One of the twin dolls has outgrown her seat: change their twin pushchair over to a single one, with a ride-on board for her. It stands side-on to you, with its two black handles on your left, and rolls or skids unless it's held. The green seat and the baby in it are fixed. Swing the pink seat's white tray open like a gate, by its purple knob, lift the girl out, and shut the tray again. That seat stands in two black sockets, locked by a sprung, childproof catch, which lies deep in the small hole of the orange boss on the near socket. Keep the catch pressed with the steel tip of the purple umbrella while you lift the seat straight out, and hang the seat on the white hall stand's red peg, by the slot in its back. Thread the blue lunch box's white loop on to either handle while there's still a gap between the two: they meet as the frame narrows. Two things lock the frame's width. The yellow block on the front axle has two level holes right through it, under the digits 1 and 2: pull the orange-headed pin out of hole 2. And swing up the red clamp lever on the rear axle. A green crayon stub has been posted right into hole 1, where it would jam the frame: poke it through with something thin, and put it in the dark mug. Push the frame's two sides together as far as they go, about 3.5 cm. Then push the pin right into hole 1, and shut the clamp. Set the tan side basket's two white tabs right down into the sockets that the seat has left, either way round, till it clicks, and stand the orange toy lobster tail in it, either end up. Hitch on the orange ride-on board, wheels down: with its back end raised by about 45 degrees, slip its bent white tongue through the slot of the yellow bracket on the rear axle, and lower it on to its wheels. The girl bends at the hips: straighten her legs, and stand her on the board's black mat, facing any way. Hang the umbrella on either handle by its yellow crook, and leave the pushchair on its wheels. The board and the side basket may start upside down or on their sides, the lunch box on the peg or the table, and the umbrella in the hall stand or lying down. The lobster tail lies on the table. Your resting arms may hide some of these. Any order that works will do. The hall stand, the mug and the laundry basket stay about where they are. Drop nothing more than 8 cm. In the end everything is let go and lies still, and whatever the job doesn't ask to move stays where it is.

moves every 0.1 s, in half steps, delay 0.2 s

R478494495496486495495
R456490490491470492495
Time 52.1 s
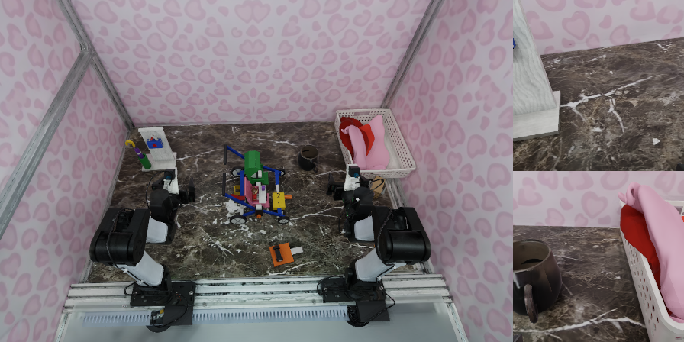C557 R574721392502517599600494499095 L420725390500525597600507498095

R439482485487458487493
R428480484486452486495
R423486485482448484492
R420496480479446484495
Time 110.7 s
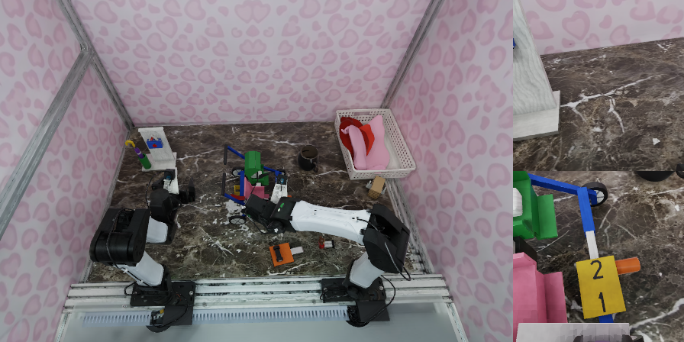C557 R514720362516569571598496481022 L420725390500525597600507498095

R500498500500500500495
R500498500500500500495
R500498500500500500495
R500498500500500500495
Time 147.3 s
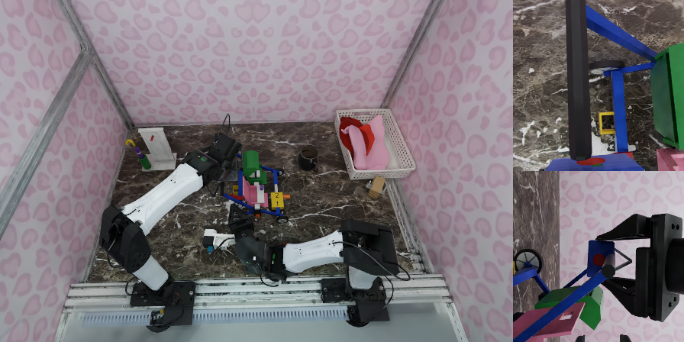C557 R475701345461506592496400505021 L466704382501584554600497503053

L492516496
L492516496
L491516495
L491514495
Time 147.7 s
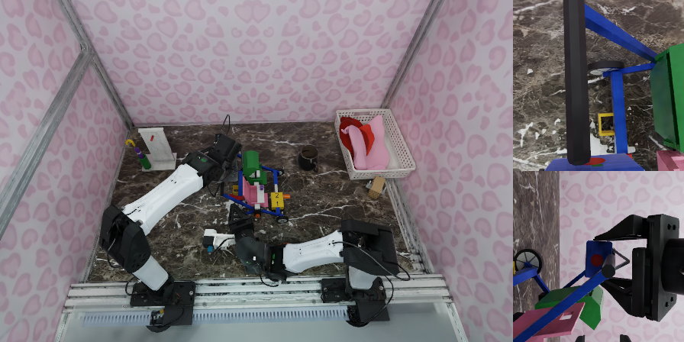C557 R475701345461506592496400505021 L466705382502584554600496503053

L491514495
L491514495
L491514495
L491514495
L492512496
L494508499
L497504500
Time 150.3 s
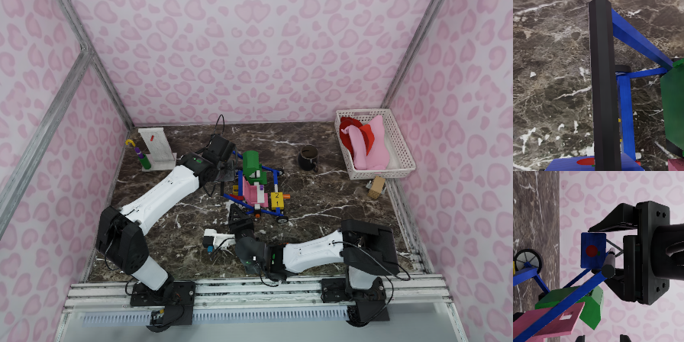C557 R475701345461506592496400505021 L463707384503583555600494503053

L509500521
L509500521
L509500521
L508500519
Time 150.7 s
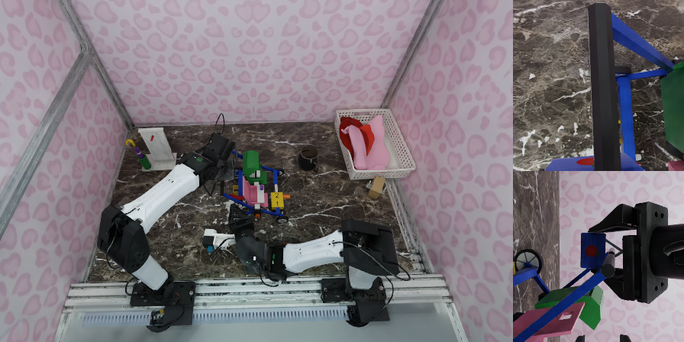C557 R475701345461506592496400505021 L463707385504584555600494503053

L508500519
L508500519
L508500519
L508500519
L507500518
L507500518
L505500516
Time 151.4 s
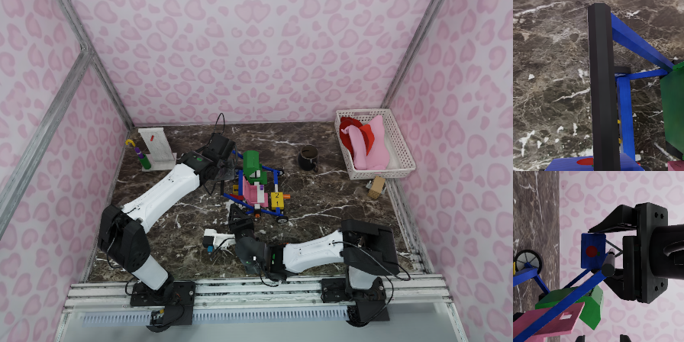C557 R475701345461506592496400505021 L463707385504584555600494502052

L506500513
L506500513
L506500513
L506500513
L506500513
L503500510
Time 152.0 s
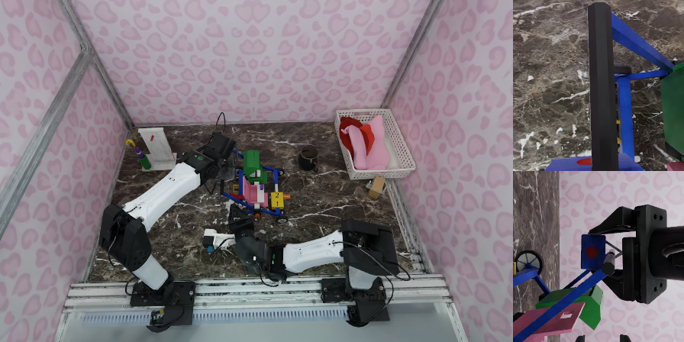C557 R475701345461506592496400505021 L464707386504584554600494502052

L501498507
L498498504
hold
hold
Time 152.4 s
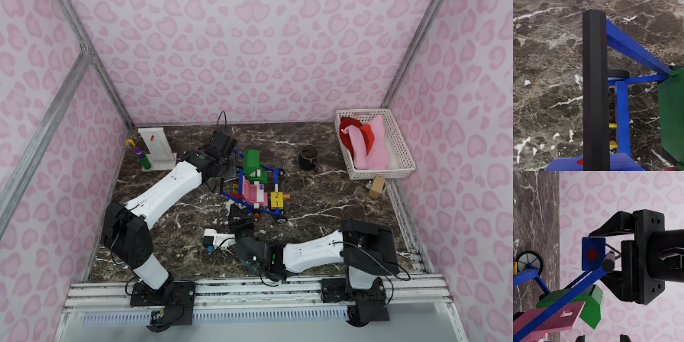C557 R475701345461506592496400505021 L464707388504583555600493503052

L497502497
L497502497
L497502497
L497502497
L497502497
L497502497
L497502497
L500500497
L500500497501502502490
L502500499501504502490
L502500499503506500490
L503500500503506500490
L504500502
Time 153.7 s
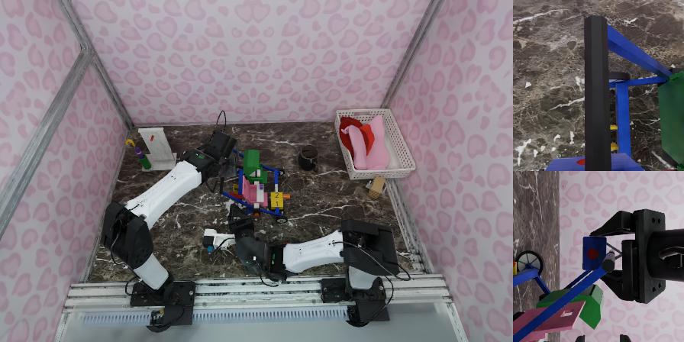C557 R475701345461506592496400505021 L464707388504583556600494502052

L503502503
L502502506
L502502509
L502502512
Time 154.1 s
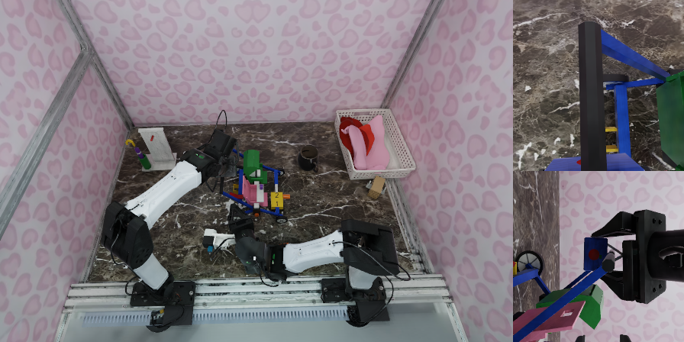C557 R475701345461506592496400505021 L464706389504582557600494501052

L504502515
L504498517
L504498517
L504498517
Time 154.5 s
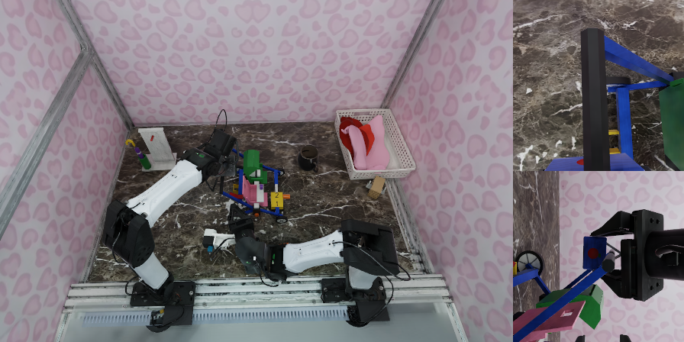C557 R475701345461506592496400505021 L464707390504582556600495501052

L505500516
L505500516
L506502513
L504500512
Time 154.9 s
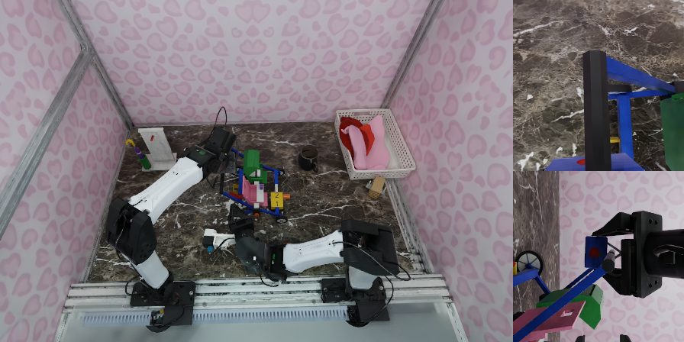C557 R475701345461506592496400505021 L464707393504582557600495501052

L505500509
L505500506
L505502503
L504502502
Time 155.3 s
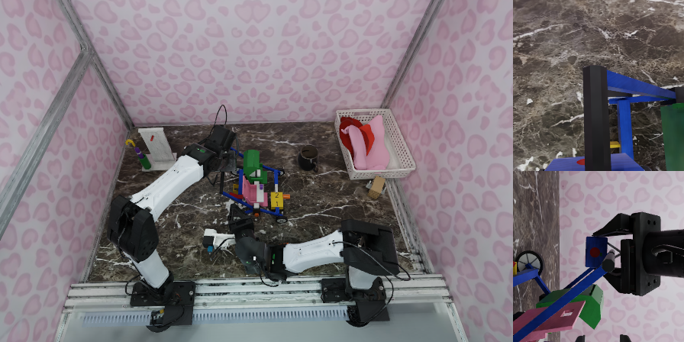C557 R475701345461506592496400505021 L464706394504582557600495501052

L504502502
L505502503
L504502502
L504502502
L504502502
L504502502
L504500502
L504502502
L506502501
L506502501
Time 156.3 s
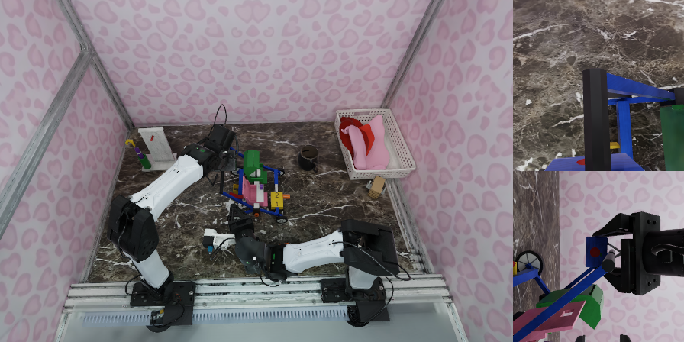C557 R475701345461506592496400505021 L464707394505582557600494500052

L506502501
L506500501
L504500499
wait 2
L503500507
L503500513
L504500520
L502498522
L502496522
L501496520
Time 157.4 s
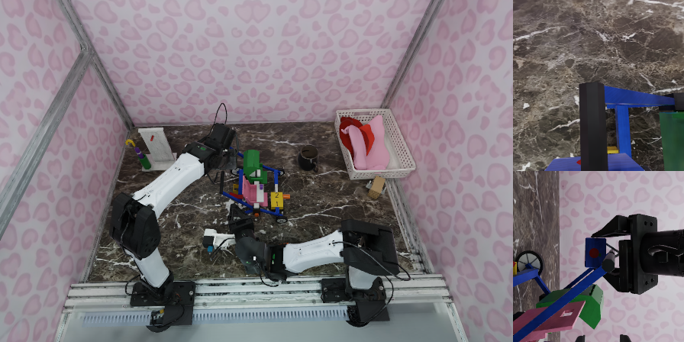C557 R475701345461506592496400505021 L464707397505582556600494500052

L502498519
L501498517
L502500512
L502500509
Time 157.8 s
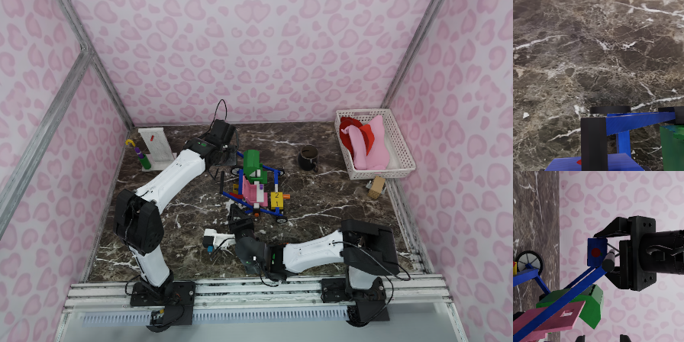C557 R475701345461506592496400505021 L464707400505582557600494501052

L502502509500502500490
L502502509
L501502507
L502500506
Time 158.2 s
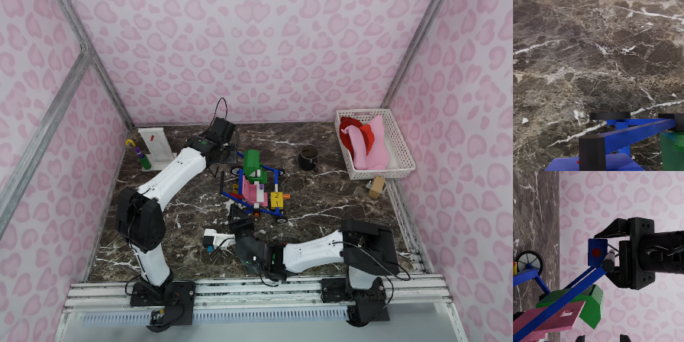C557 R475701345461506592496400505021 L465707402505582557600494500052

L502500506
L501500504
L501500504
hold
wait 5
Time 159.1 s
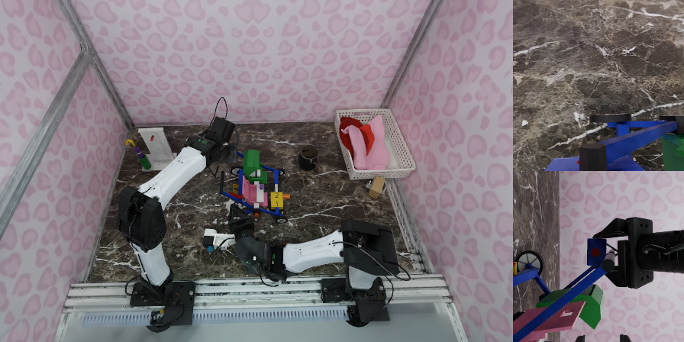C557 R475701345461506592496400505021 L465707403505582557600494500052

hold
hold
L502500499500502500519
L502500499500502500519
L502500499500500500516
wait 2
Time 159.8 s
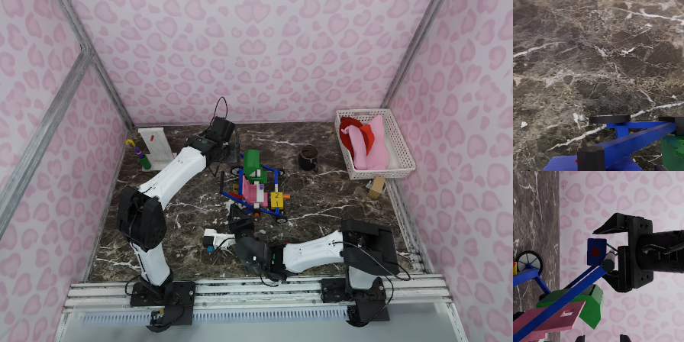C557 R475701345461506592496400505021 L465707403506582557600493499070

hold
L499482486
L496466473
L494454464
L490446456
L490444456
L493446459
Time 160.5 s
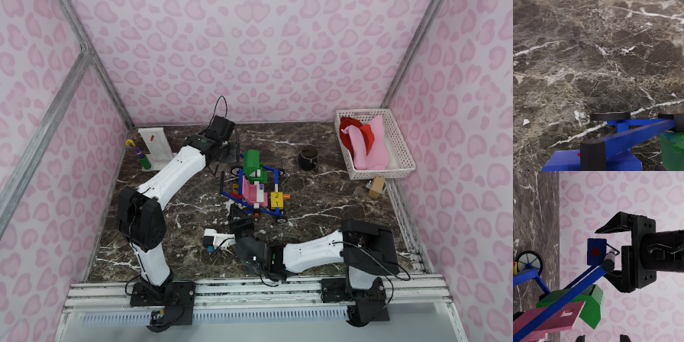C557 R475701345461506592496400505021 L464706402506583556600494499070

L492458465
L492468471
L491476476
L491478479
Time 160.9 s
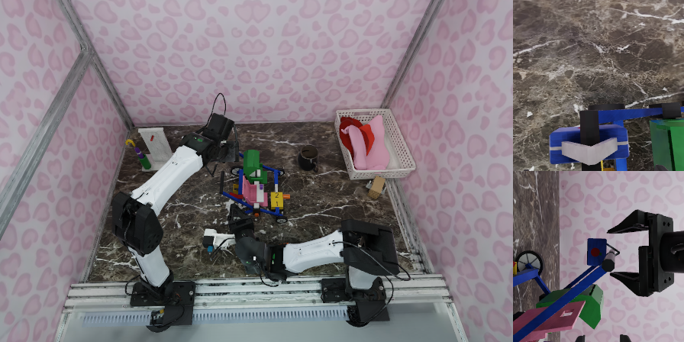C557 R475701345461506592496400505021 L465700399507582556600493499070

L491478482
L492476483
L492476483
L492476483
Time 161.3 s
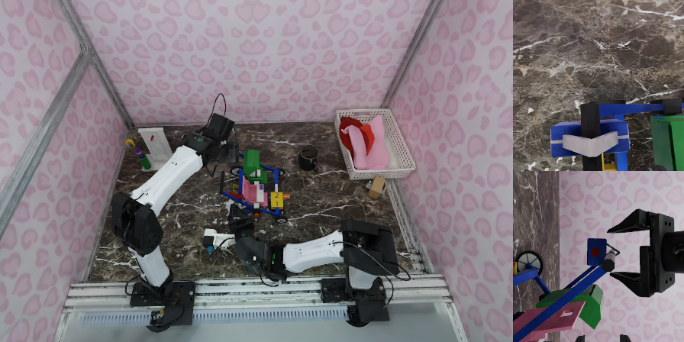C557 R475701345461506592496400505021 L464700398506583556600494499070

L492476483
L493476485
L494478487
L496486488
L497488490
L497488490
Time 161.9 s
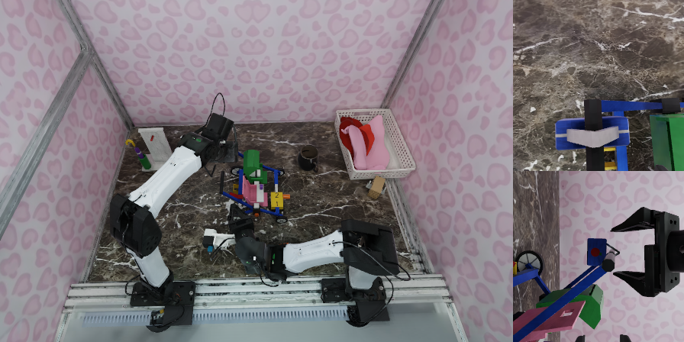C557 R475701345461506592496400505021 L464699397506582556600493499070

L497488490
L497488490
L497488490
L497488490
L497488490
L495488491
L497490493
L496494495
L497498497
L497500497
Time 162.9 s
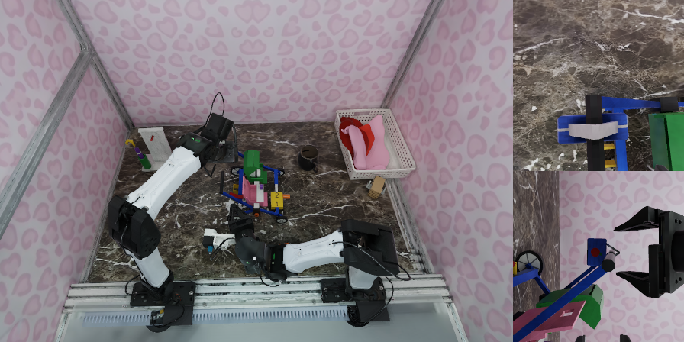C557 R475701345461506592496400505021 L464697396506582557600493500070

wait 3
L502452496500500500482
L505404493500500500482
L479402496508500501476
L445448496508498504485
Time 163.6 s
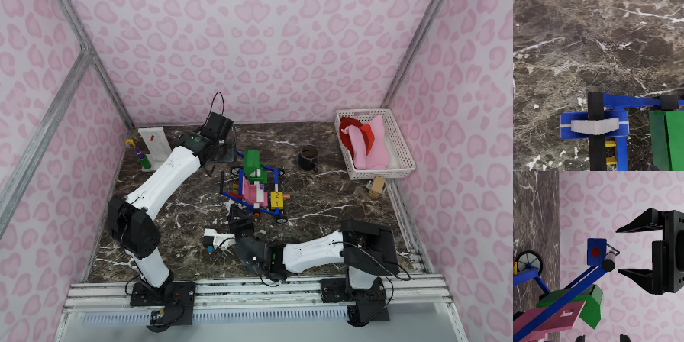C557 R475701345461506592496400505021 L464689396507581559600492499053

L429514488499498511493
L418536497502498512500
L421534504511500507500
L421534510518502503500
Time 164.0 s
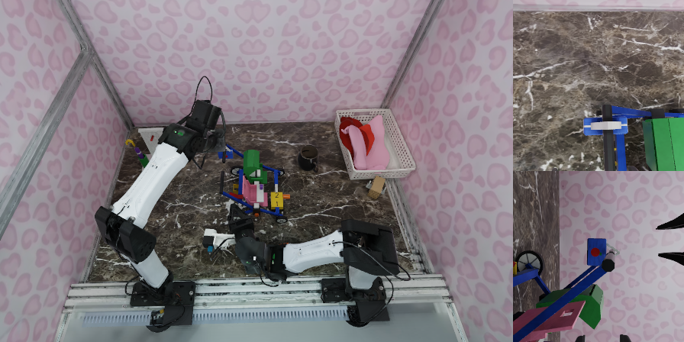C557 R475701345461506592496400505021 L455681395504577563600493502038

L447516517518506501500
L453510525523508500500
L452512526524508498500
L434524523524506498500
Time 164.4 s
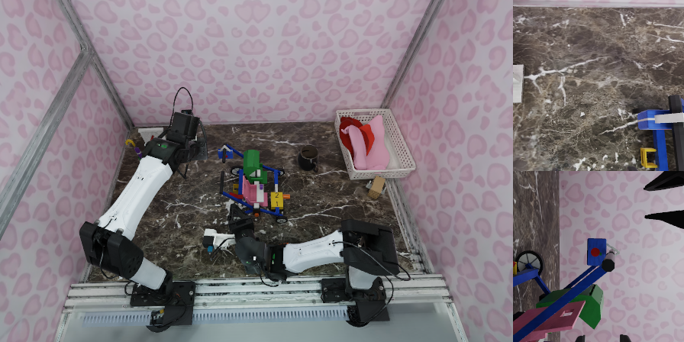C557 R475701345461506592496400505021 L442686394501573568600495504038

L451516522520506499500
L455510524524508498500
L450510525526510500500
L434520520527508501500
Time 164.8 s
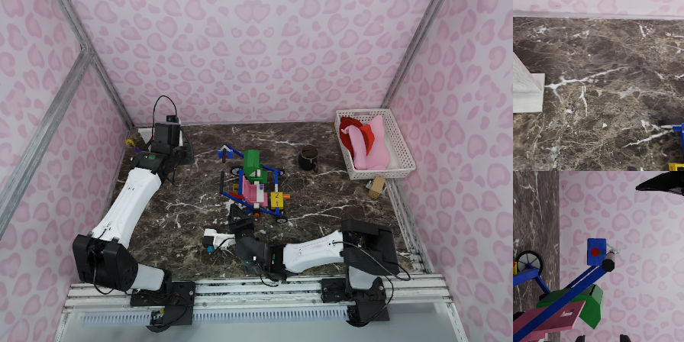C557 R475701345461506592496400505021 L431690395499568573600495506038

L449510520524508501500
L456508522524510501500
L452506523527512501500
L434516520528510500500
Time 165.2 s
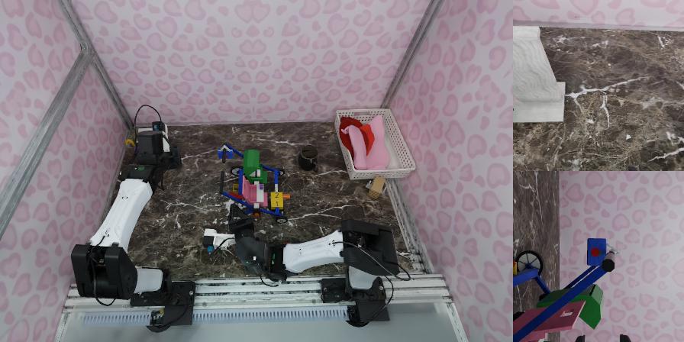C557 R475701345461506592496400505021 L420694395497563578600495508038

L450510517524510501500
L457510520525512503500
L455508524528512503500
L439522521528512503500
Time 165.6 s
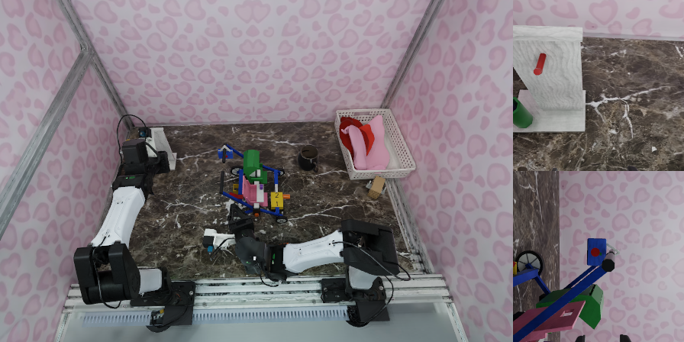C557 R475701345461506592496400505021 L409698395496557582599494509038

L451518519522510502500
L458526524521512504500
L457534527521512504500
L445548524522512502500
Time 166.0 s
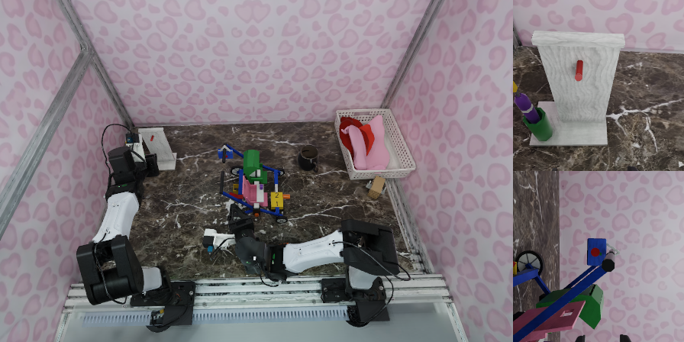C557 R475701345461506592496400505021 L398701397495547588599494508038

L455542518518510503500
L462538520521512504500
L463534524523512507500
L452548526523510507500
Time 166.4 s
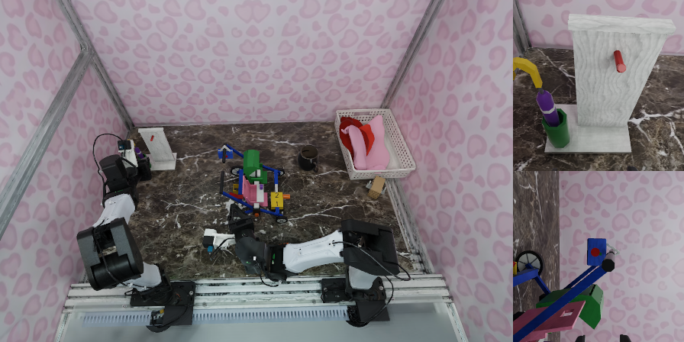C557 R475701345461506592496400505021 L389709398495544590599493509038

L463544517519508505500
L470536517519510505500
L474524516521510506500
L471528515518510506500
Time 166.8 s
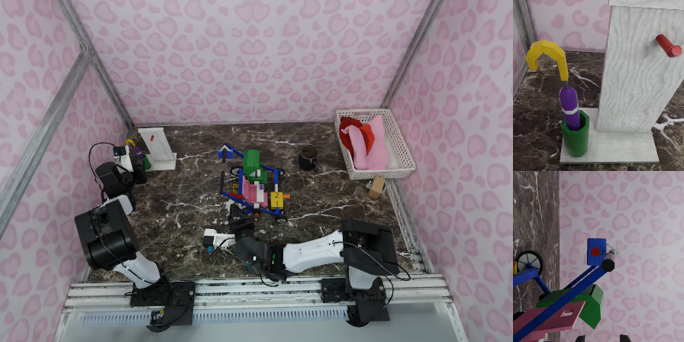C557 R475701345461506592496400505021 L381717401495538592599492509038

L476530512515508506500
L485522510512508506500
L491512515512508506500
L497508518509508505500
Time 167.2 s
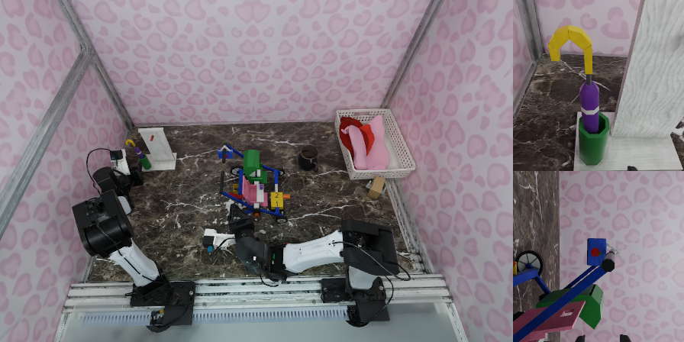C557 R475701345461506592496400505021 L376722403495533594599493508038

L498508520508508504500
L498506522508508504500
L499506521507506502500
L502508519504506502500
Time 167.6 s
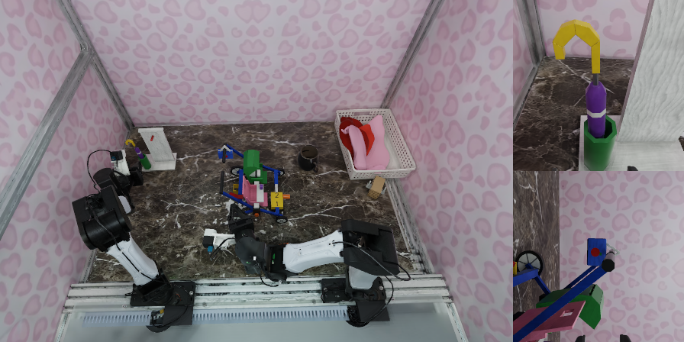C557 R475701345461506592496400505021 L375723405495530595600494507038

L504508517504506502500
L503508513504506502500
L504510512503506500500
L506510508503506500500
